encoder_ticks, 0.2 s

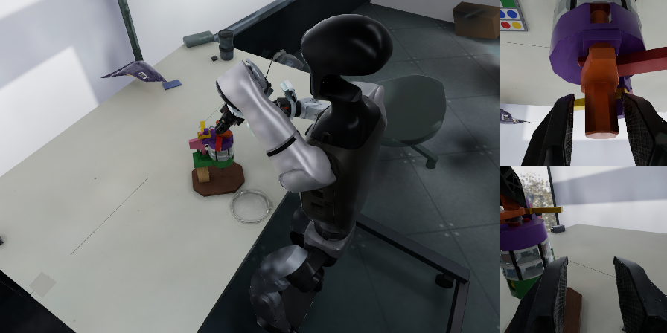R joints 4 -34 1 -1 45 -14 47, 275 -140 177, 71 69 15, 71 -70 -13, 27. L joints -142 26 -122 -18 -18 21 -52, 293 10 216, 52 14 -84, -22 97 2, 30. Camera -109 506 825, 34 -54 -77, -84 -53 0
2096,1661,2058,2042,2562,1894,2580,27,429,2340,665,1839,1843,2292,1457,30

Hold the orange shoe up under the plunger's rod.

2182,1611,2038,1966,2574,1971,2482,26,407,2349,681,1829,1832,2287,1441,31
